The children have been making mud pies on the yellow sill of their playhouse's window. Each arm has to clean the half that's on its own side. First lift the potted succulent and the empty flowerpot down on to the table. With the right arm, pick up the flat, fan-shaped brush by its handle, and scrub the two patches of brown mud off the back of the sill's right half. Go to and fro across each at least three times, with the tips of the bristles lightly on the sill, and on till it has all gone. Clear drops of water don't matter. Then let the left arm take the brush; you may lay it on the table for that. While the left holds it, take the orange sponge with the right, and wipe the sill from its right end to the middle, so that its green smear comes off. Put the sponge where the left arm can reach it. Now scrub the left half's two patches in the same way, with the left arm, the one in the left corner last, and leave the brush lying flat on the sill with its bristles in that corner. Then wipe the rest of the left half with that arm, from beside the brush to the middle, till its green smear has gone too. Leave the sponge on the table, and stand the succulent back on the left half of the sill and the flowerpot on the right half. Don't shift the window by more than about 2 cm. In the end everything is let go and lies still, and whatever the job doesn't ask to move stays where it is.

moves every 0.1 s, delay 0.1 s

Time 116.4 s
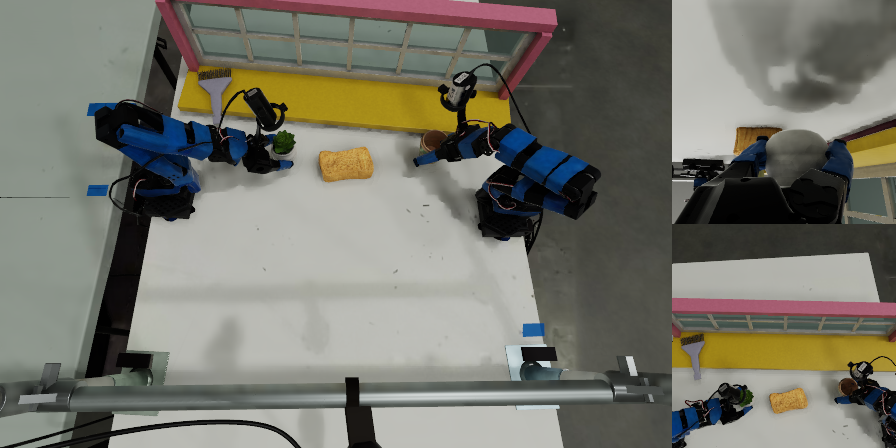C570 R555653346464582544578500563063 L479655340569569521527503404052

hold
hold
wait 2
R504497510500505499490 L499497513500494500490
R508495520499511499490 L498496527500488501490
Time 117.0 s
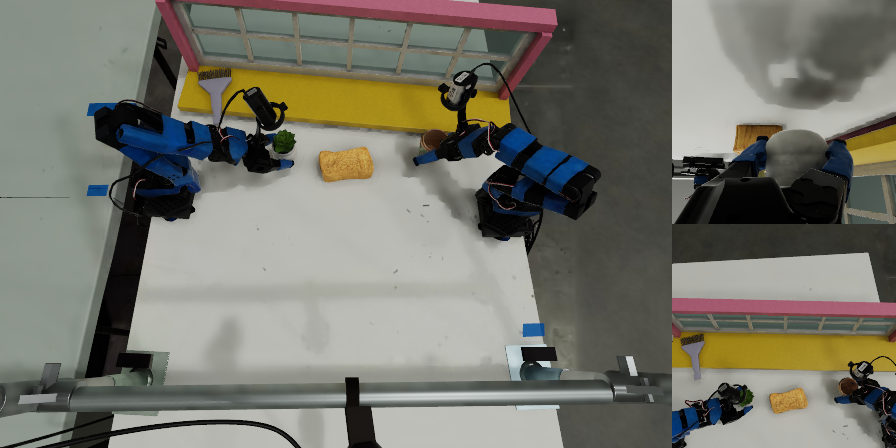C570 R554652346464582545578500563063 L479655341570568522528503404052

R514495529499516499490 L496493543500482501490
R518494533499519499490 L494493550500479501490
R522496535499520500490 L489496552500478500490
R525500535499520500490 L485499549500480501490
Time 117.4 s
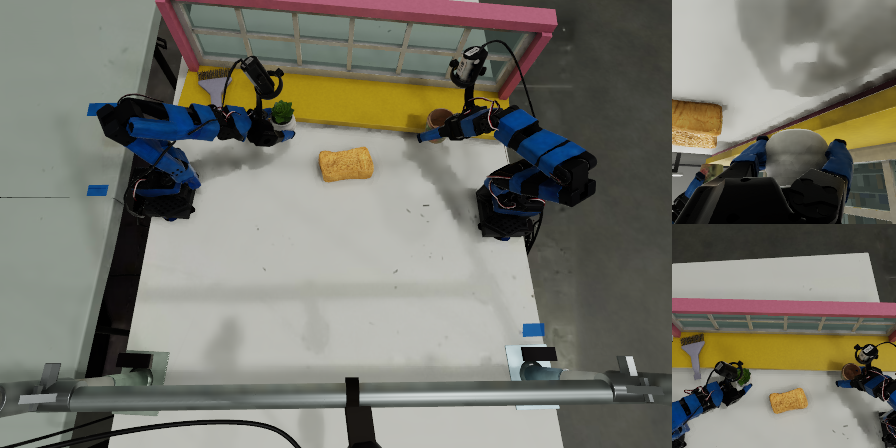C570 R559649357474582551589500545063 L479651358562568539551502414052

R526505531499518499490 L482504545499481501490
R525508527499515500490 L482505542500483500490
R518511517499511500490 L485509529499488501490
R512511509499507500490 L489509520500492500490
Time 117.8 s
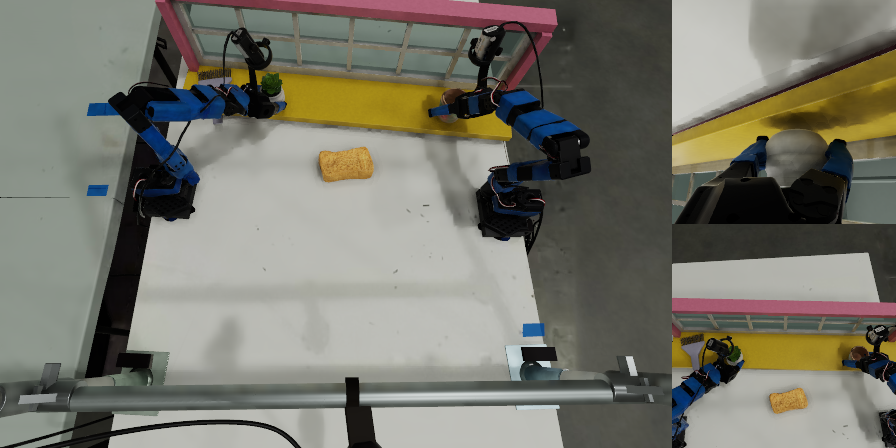C570 R567650369486583555597500525063 L473653375550569553571502430052

R506510502499503500490 L494510509500496501490
R504509500498501499490 L497508503
R502507498 L499504500
R502505498 L498504500
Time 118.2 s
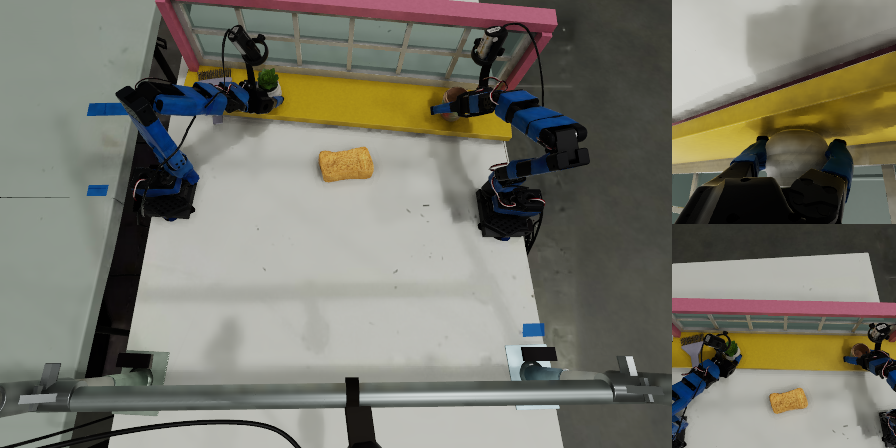C570 R568652371488583555598500521063 L472655378547568556575502434052

R502503499 L498504499
R502503499 L498504499
R502504499 L498504499
R502504499 L498504499
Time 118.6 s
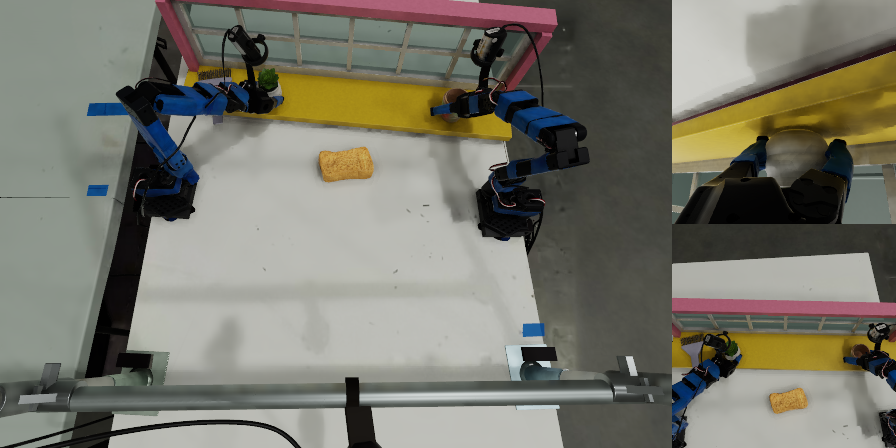C570 R568652371488583555598500521063 L472655378548568556575502434052

R502503499 L498503499
R501501499 L498502500
R501501500 L498502500
hold
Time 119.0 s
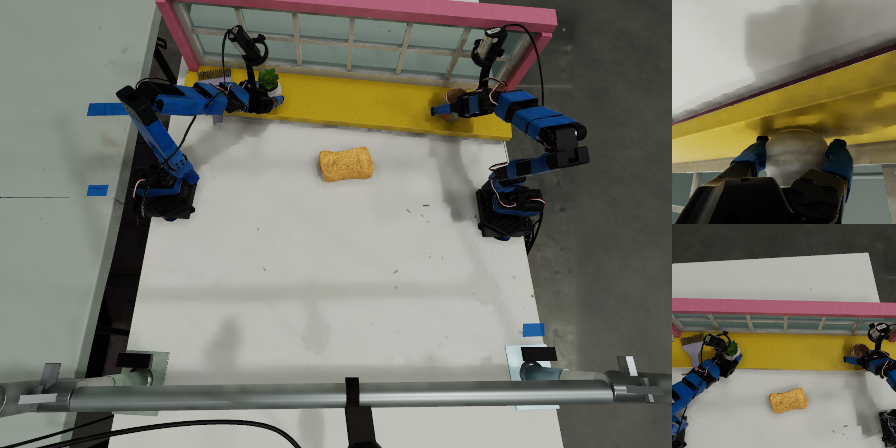C570 R569653371489583555598500521063 L472655378548568556575503434052

hold
hold
R500500500500500500524 L500500500500500500525
R500500500500500500524 L500500500500500500525
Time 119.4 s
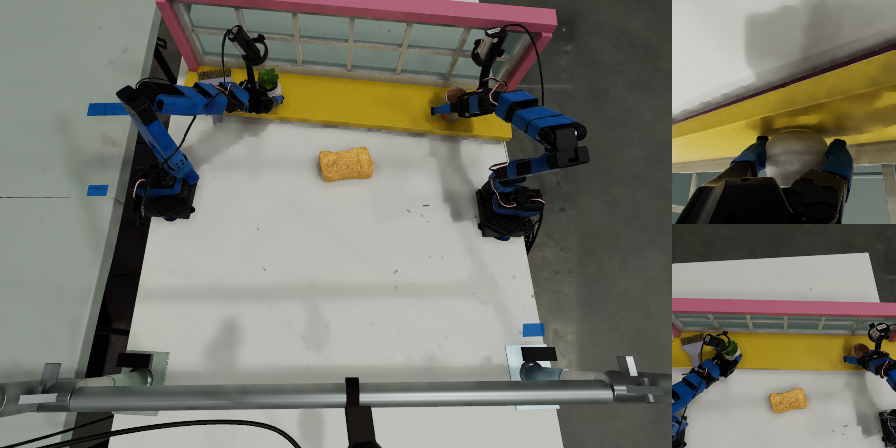C570 R569653371489583555598500521063 L472655379548567556575503434053

R500500500500500500521 L500500500500500500522
R500500500500500500506 L500500500500500500506
hold
hold
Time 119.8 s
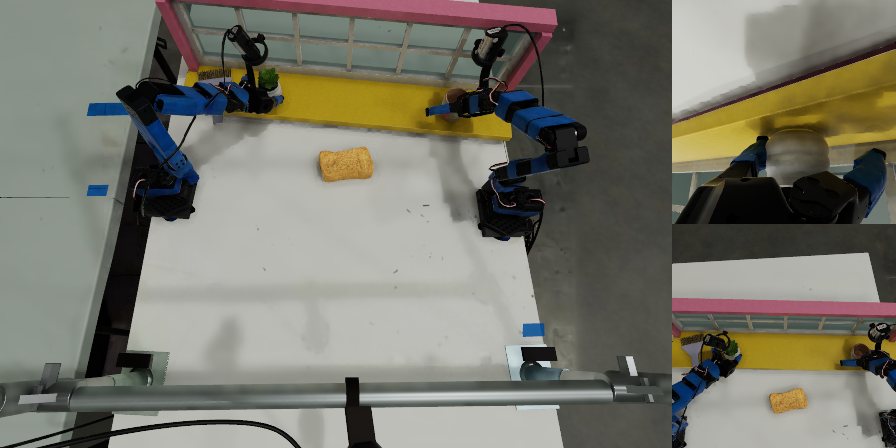C570 R569653371489583555598500520085 L472655379548567557575503434075

hold
R501495497 L499496495
R503489495501501500500 L498492491500502500500
R504480492502501501505 L495487486
R505475488501502501505 L491484481
R505471486 L488479481499502500500
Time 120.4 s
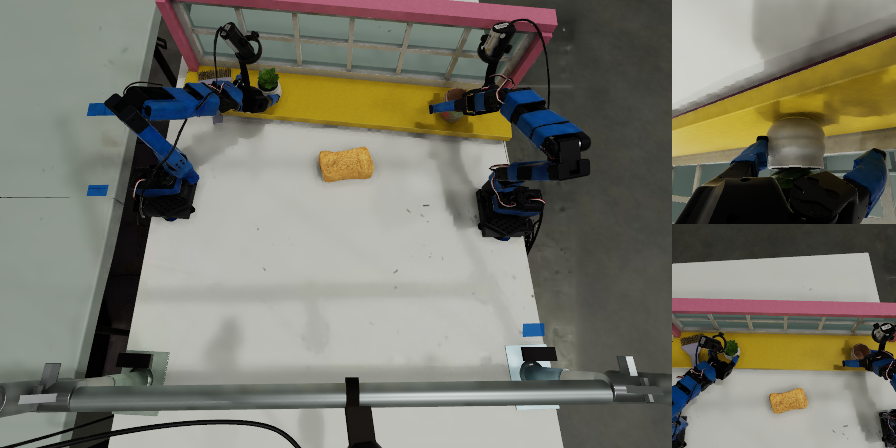C570 R570648369489582556598500520087 L469650376548567557575503434075

R504468486 L487478480
R503471489503500501500 L490480483
R502476491503500501500 L493484486
R501486495 L497493491
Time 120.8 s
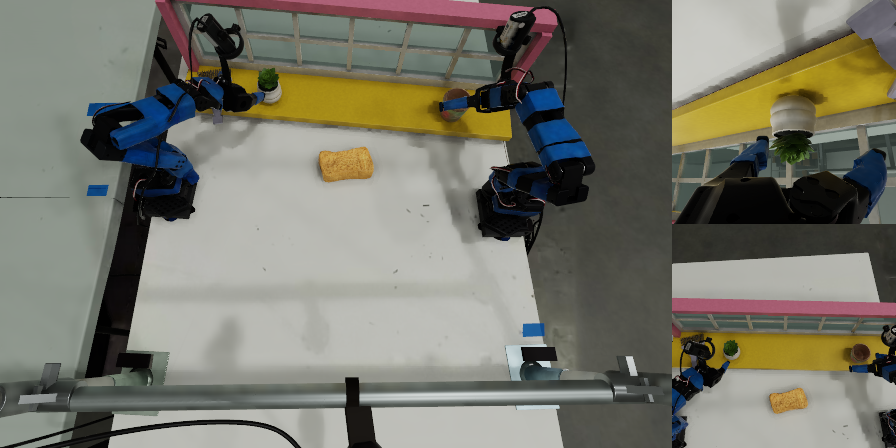C570 R572638363490583555598500519089 L464641369548567557575503434075

R500493499 L500499496
R500498499 L501503497
R500498499 L501502497
L501502497
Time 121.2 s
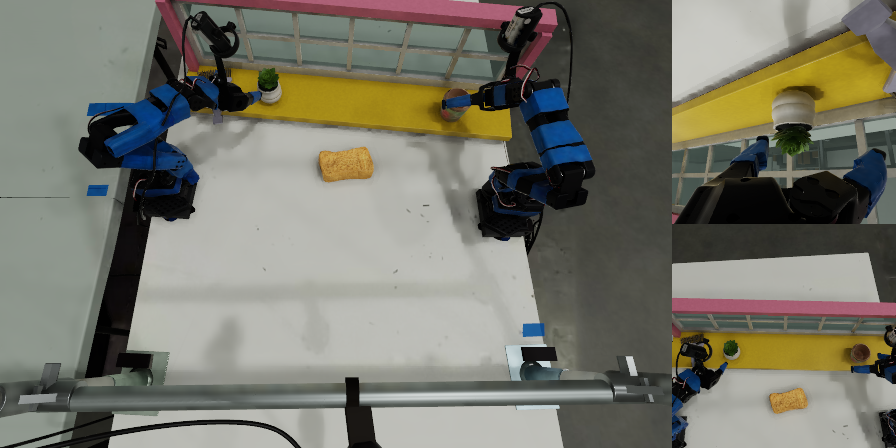C570 R572636363489582556598500519089 L463640368548566557575503433075

L502502497
L501502497
L500502498
hold
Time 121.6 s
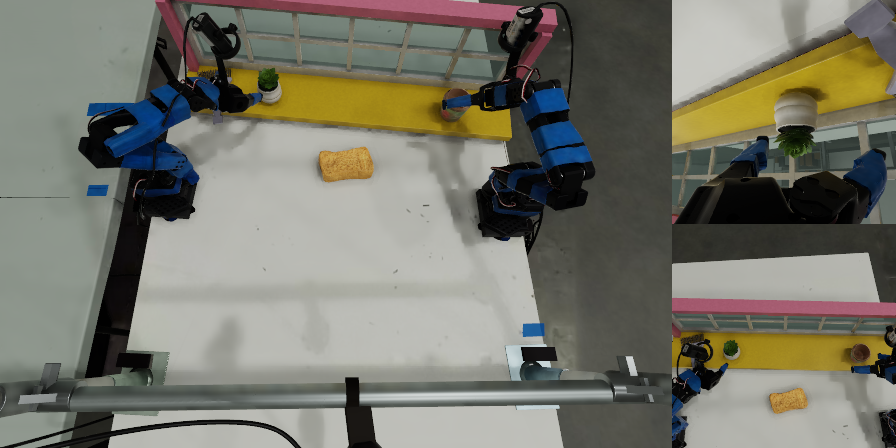C570 R572635362489582556598500519089 L463640368549567556574503433075

hold
hold
hold
hold
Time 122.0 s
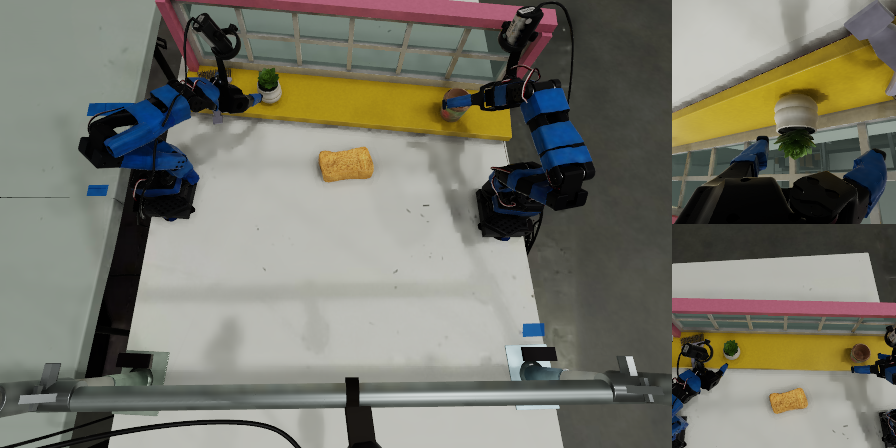C570 R572635362489582556598500519089 L463640368549567556574503433075

hold
hold
hold
hold
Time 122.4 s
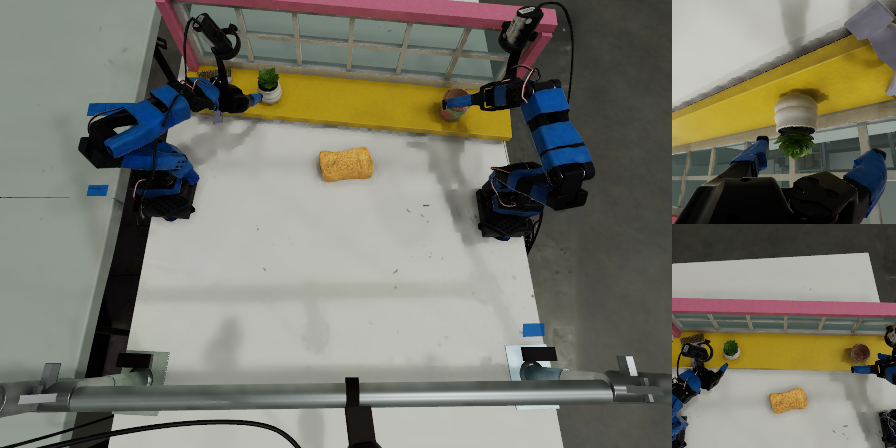C570 R572635362489582556598500519089 L463640368549567556574503433075

hold
hold
hold
hold
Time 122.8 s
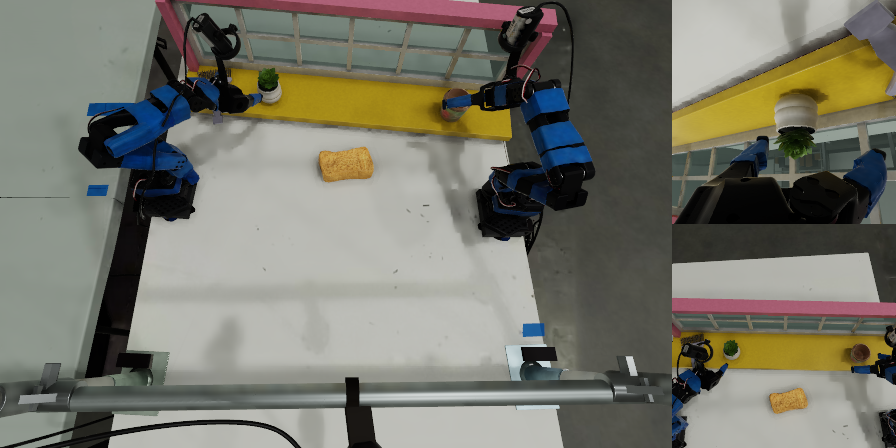C570 R572635362489582556598500519089 L463640368549567556574503433075

done
